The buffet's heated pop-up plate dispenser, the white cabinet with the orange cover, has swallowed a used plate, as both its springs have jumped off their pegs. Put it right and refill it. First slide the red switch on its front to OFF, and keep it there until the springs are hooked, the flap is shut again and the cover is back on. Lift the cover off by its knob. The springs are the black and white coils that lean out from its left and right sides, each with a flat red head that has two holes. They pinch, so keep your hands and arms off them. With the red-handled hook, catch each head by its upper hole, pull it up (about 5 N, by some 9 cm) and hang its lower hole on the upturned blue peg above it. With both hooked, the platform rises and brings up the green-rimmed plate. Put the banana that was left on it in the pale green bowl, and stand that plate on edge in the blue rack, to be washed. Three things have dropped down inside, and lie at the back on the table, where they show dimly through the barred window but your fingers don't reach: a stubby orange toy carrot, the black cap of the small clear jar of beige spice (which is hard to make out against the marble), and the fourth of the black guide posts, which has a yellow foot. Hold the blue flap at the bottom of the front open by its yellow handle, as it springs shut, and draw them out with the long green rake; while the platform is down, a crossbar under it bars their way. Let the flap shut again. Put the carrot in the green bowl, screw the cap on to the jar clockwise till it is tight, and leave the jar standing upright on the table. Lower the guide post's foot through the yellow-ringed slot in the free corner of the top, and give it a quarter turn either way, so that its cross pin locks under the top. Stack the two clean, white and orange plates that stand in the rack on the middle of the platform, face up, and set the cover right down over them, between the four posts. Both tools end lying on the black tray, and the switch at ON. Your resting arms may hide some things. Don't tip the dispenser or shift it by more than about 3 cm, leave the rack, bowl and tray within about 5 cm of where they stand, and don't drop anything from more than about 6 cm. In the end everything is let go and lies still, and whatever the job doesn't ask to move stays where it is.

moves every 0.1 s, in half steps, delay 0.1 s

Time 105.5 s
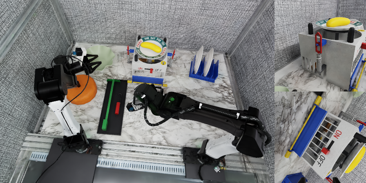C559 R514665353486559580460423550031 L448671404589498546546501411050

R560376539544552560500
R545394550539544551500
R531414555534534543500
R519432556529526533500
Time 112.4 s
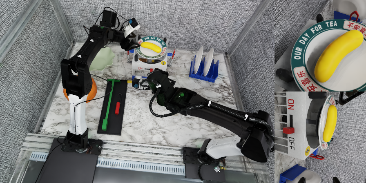C559 R522651367494537593497407537031 L501655423579552532532509406069

hold
hold
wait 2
L512508503498504500500
L526518504498508502500
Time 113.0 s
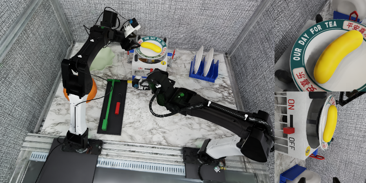C559 R522651367494537593497407537031 L501655423580551532532509406069

L537526505498512504500
L540534500496514504500
L536534499494512505500
L530528499496510504500
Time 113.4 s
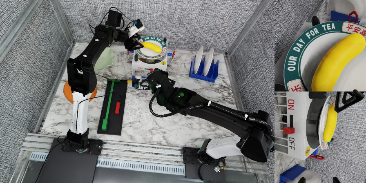C559 R522651367494537593497407537031 L507659425580553527526510404069

L526522500496506504500
L522520498496504504500
L514514499
L510516499
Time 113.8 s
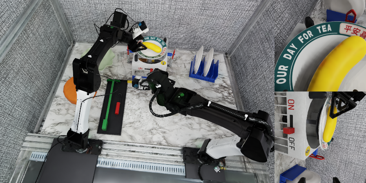C559 R522651367494537593497407537031 L512662425581554524523509403070

L508516503498500504500
L509516505
L511518505
L511522505497498506500
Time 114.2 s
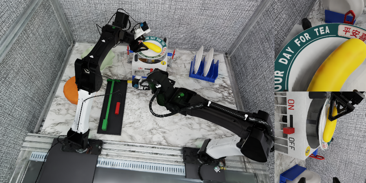C559 R522651367494537593497407537031 L514663425581555523521509403070

L511520505499498506500
L507516505499498506500
L500516502497498506500
L494512505
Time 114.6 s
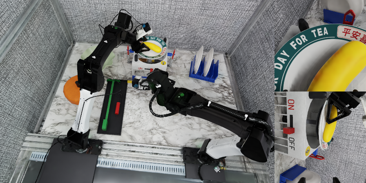C559 R522651367494537593497407537031 L516664425580556522520508402069

L494510505
L494512505
L494512505
L494510505
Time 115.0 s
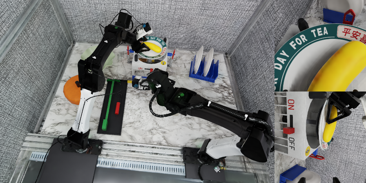C559 R522651367494537593497407537031 L516664425580557522521508402069

L496506502
L496506502
L498504502
hold
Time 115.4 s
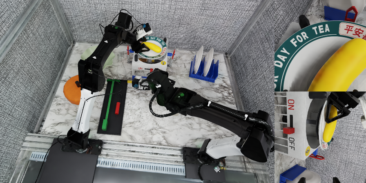C559 R522651367494537593497407537031 L515665426579557522521508403070

hold
hold
hold
hold
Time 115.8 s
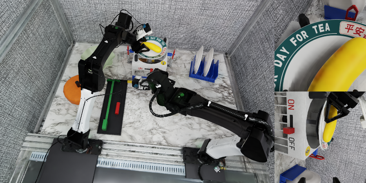C559 R522651367494537593497407537031 L515665426579558522521508403070

L500500500502500498460
L500500500502500498460
L500498500502500498460
L498492498502498500465
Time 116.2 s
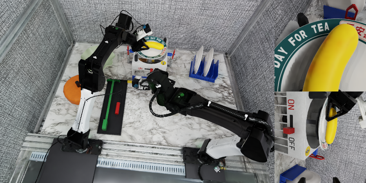C559 R522651367494537593497407537031 L516666426580557521521508402033

L498492496500498502468
L496494496500498502468
L496494498500498502468
L496496498
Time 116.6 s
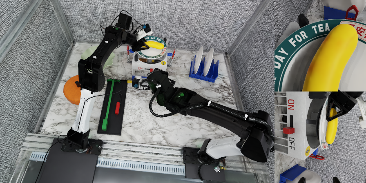C559 R522651367494537593497407537031 L516666426579557522521509403033

L498496496
L498496496
L498496496
L500496496
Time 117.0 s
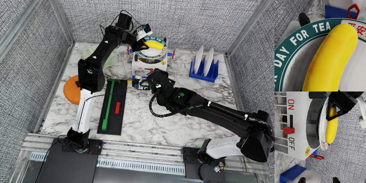C559 R522651367494537593497407537031 L515666426579557523522509403033

L502496496
L495476494499496494490
L489456493501492490490
L481434490503486488490
L475412494509482483490
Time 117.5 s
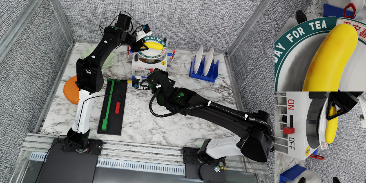C559 R522651367494537593497407537031 L514665422578559522524505403033

L480418506512484483490
L490428517517488484490
L496450524515494489490
L500472524511496491490
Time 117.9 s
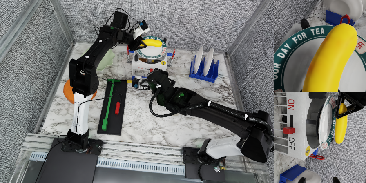C559 R522651367494537593497407537031 L512657421579555528530506405033

L500480520509498493490
L500480520509498493490
L500482518507498493490
L499486514506498495490
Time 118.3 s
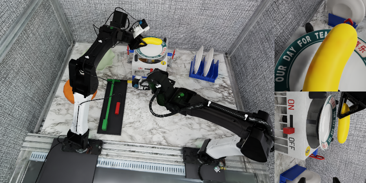C559 R522651367494537593497407537031 L511656422579553530531508405033

L503492508
L504494504
L504498500
hold
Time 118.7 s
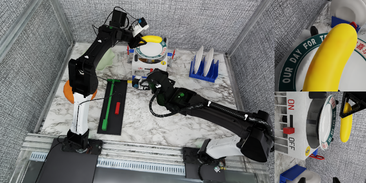C559 R522651367494537593497407537031 L511655424580551532532509406033

hold
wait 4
L477492486506492497530
L451482472512484495530
L445476469511482493525
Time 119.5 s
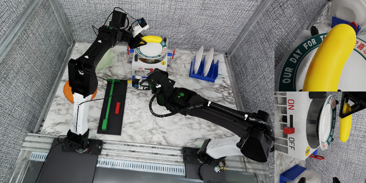C559 R522651367494537593497407537031 L510659421579552532533507406060

L434442478523476490500
L435432488529474489500
L436452486523474492500
L468474503518480494500
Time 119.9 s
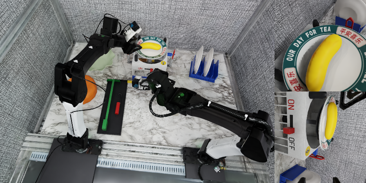C559 R522651367494537593497407537031 L500652415578545544543513411061

L494494519512486497500
L508510525506490499500
L512522523500492502500
L514532521498494502500
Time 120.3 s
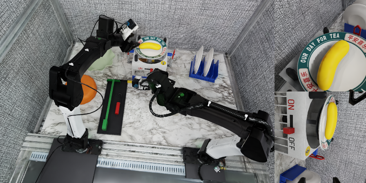C559 R522651367494537593497407537031 L499648418577540550547518414061

L518532518496494502500
L516524519498494502500
L516518517
L516516517
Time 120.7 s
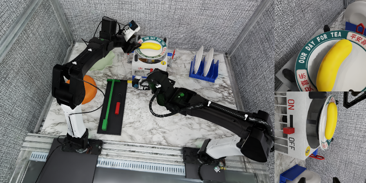C559 R522651367494537593497407537031 L502651419576541550548517414061

L511514515
L507514511
L503514510
L503512508
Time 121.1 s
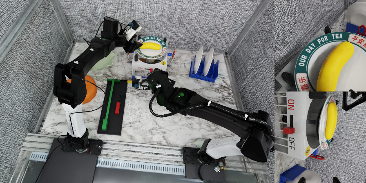C559 R522651367494537593497407537031 L503651420576541551548517414061

L503512508
L501512508
L503512506
L502510504
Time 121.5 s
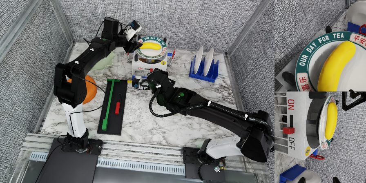C559 R522651367494537593497407537031 L503653421575541551549517415061

L502504502
hold
hold
hold
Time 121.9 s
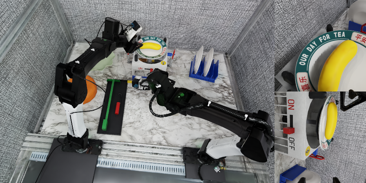C559 R522651367494537593497407537031 L503653421575542552550517415061

L518512500494502501500
L536524503486504501500
L552534501480506502500
L556546497472506503500
L552552493470506503500
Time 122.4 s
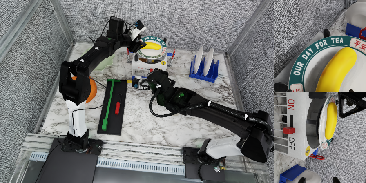C559 R522651367494537593497407537031 L511655423576543548547513413061

L543548492470504503500
L527540491474502504500
L523534492478502504500
L520528494484502503500
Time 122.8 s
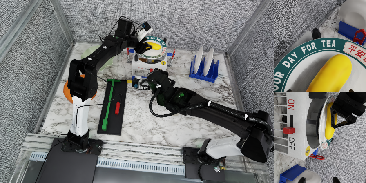C559 R522651367494537593497407537031 L518660423577548542545505411061

L518528496486502503500
L514528495488502503500
L510526495488500503500
L510522497490500503500
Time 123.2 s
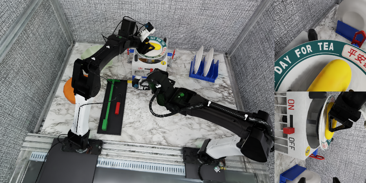C559 R522651367494537593497407537031 L521662424577549540545503411061

L512522499492500503500
L512524499492500503500
L512524499492500503500
L508522497494500503500
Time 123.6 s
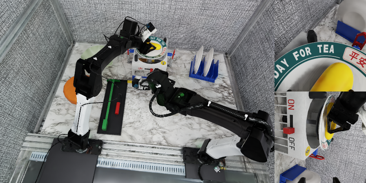C559 R522651367494537593497407537031 L523663425577549540545502411061

L504520496494500503500
L498516496494500505500
L498516496494500505500
L498516496494500503500
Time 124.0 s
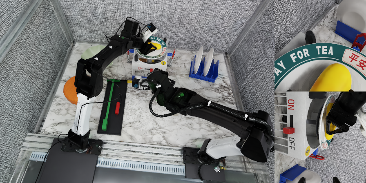C559 R522651367494537593497407537031 L524664425577549540545501411061

L498516496494500503500
L498516496
L498514496
L498512496
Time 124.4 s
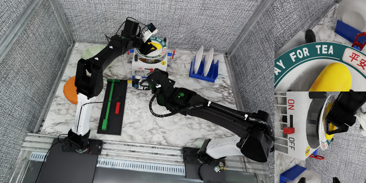C559 R522651367494537593497407537031 L524664425577550539545501411061

L498510496
L498506498
hold
hold
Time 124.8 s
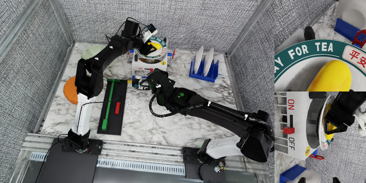C559 R522651367494537593497407537031 L523665425577551539545500411061

hold
L500502498500500500460
L500502498500500500460
L500502500500500500460
L500500500500500500465
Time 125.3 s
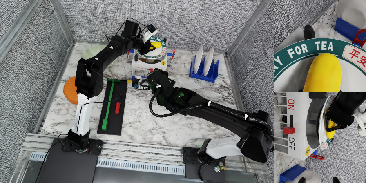C559 R522651367494537593497407537031 L523666424577551539545500411036

L500498500500500500465
L500498500500500500465
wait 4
L498462498
L498424498
L466404505500492502490
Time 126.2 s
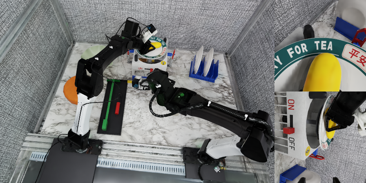C559 R522651367494537593497407537031 L523663424576553538545499411035

L437400512498482502490
L411436512492474505490
L391454518490468505490
L389452518494468505490
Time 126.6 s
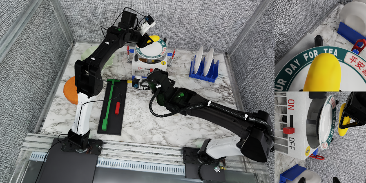C559 R522651367494537593497407537031 L515656427571556542553496415035

L393442514500468502490
L396440509502470502490
L400444509504470502490
L401456513504470502490
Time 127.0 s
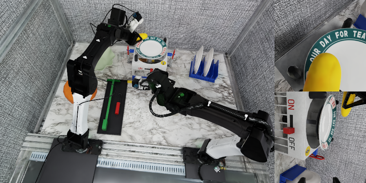C559 R522651367494537593497407537031 L500654430563560550565495424035

L399466513502468504490
L401470513502470504490
L401474515504470504490
L401478513504470502490
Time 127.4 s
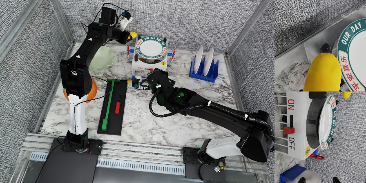C559 R522651367494537593497407537031 L486657433553564555576494435035

L403478515506470501490
L407478519508470503490
L410478522512468503490
L414478522512470503490
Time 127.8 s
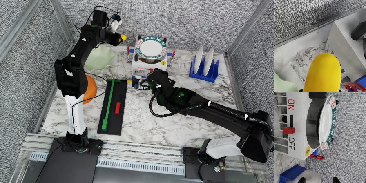C559 R522651367494537593497407537031 L472664434543570558584493447035

L414482524512468503490
L412482526514468503490
L414486526514468503490
L416490526514468505490
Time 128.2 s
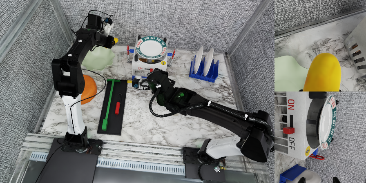C559 R522651367494537593497407537031 L460673436532573560591493460035

L418488528514468505490
L420490529514470505490
L420500529512470505490
L420508529511470505490
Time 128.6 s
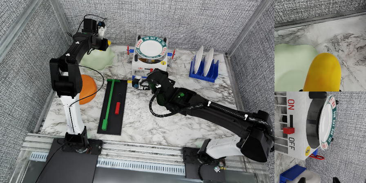C559 R522651367494537593497407537031 L449678438522574564596495473035

L426518527509470505490
L442516525509476505490
L458524522508482503490
L468524519506486503490
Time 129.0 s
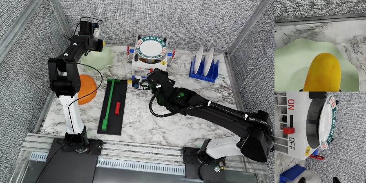C559 R522651367494537593497407537031 L441682440513574565599497483035

L474522518508490503490
L474516518508490503490
L476510518508492503490
L476506518508492501490
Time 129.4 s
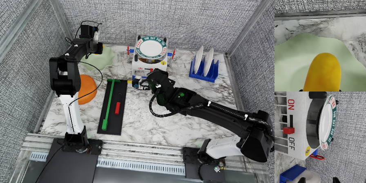C559 R522651367494537593497407537031 L440688440511575565599498486035

L478504518508492501490
L477508514508492501490
L477508514508492503490
L479504514506494503490
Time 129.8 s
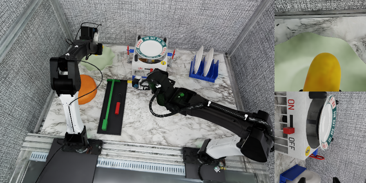C559 R522651367494537593497407537031 L439690441510575565599498488035

L481496516508494503490
L483492516508496501490
L483488514508496501490
L483488514508496501490
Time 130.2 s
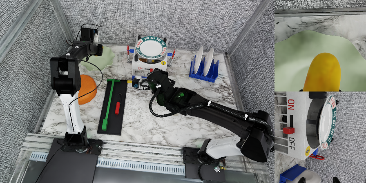C559 R522651367494537593497407537031 L438691441509575566599498488035

L483490512508496501490
L487492511506496501490
L491494507
L496496502
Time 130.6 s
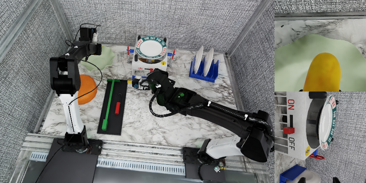C559 R522651367494537593497407537031 L436690442508573568599499490035

hold
hold
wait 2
R498510524500500500506 L502518500
R496520549500500500506 L502538500
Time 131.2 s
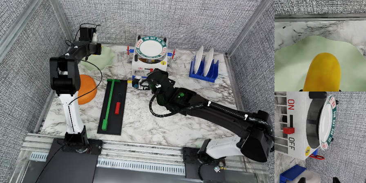C559 R522651368494537593497407537034 L436690443507573568600499490035

R492530569 L502556500
R485530576 L502566502
R479520576502494504500 L500562504
R477510576507494505500 L501552506
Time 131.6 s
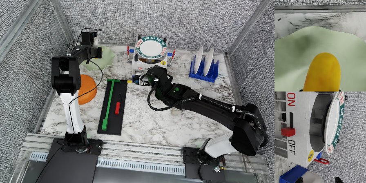C559 R524660379498540592495408540037 L436700442507574567600499490035

R475500577507494507500 L501540508
R475498575509492507500 L501534510
R476496566507492507500 L501528508
R479496558507492505500 L501526506
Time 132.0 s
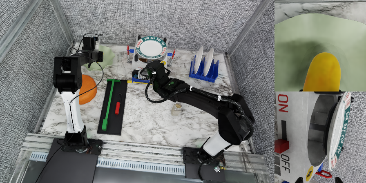C559 R523664391498539592496408539037 L436707442507574567600499490035

R478494550507494505500 L502526504
R480492546507494505500 L500526504
R483490532504494504500 L500520502
R487490529504496504500 L502512502
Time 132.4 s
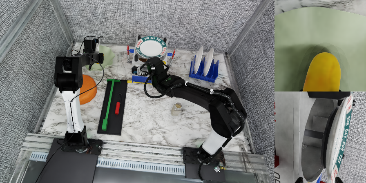C559 R522666397497539592496408539037 L436711442507573568600499490035

R486490527504496504500 L502504502
R487492529504496504500
R488494523504496504500
R488492521
